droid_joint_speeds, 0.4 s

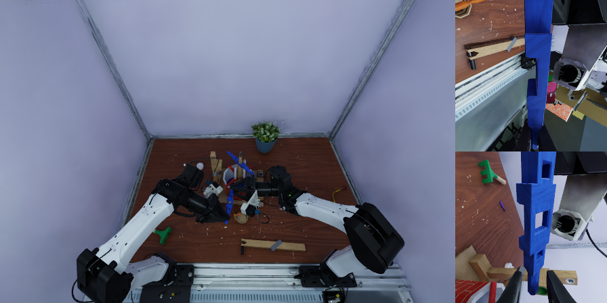R joints 37 89 47 28 -47 -88, 260 46 216, 9 98 -20, 23 18 96, 29. L joints -28 70 62 -64 57 -36, 138 75 243, -23 -82 -52, 10 -55 83, 10. Camera -104 50 895, 64 3 -77, 1 -100 -3

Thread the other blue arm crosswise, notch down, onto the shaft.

[0.00, 0.00, 0.00, 0.00, 0.01, 0.00, 0.73, 0.00, 0.00, 0.00, 0.00, 0.00, 0.00, 1.00]
